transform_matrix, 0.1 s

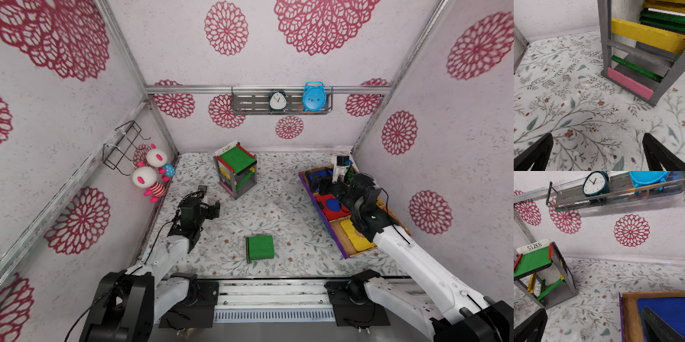R 353 -172 292, 89 40 -21, 36 -91 -20, 92. L 338 284 107, 86 -3 -52, -10 -99 -12, 92. Camera -61 61 800, 64 0 -77, -1 -100 0
right matrix: 0.269 0.363 0.892 0.353 -0.108 -0.909 0.402 -0.172 0.957 -0.204 -0.206 0.292; gripper: 0.092
left matrix: 0.507 -0.102 0.856 0.338 -0.151 -0.988 -0.028 0.284 0.849 -0.115 -0.516 0.107; gripper: 0.092

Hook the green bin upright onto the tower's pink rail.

left matrix: 0.564 -0.208 0.799 0.320 -0.280 -0.959 -0.052 0.259 0.777 -0.194 -0.599 0.112
